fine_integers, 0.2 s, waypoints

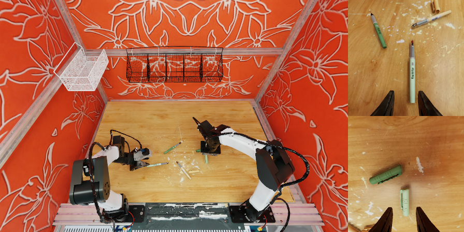R 289 -125 51, 12 3 -99, -7 -100 -4, 34. L 242 211 45, 16 -73 -67, -98 -18 -4, 34. Camera -131 54 877, 64 1 -77, 0 -100 -1
28907,-12471,5054,-30977,1078,-1887,3351,24159,21134,4543,18977,-16051,8840,3389

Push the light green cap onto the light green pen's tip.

28260,-12928,4646,-31357,1006,-1516,3331,23555,20804,4619,18794,-15861,8627,3340
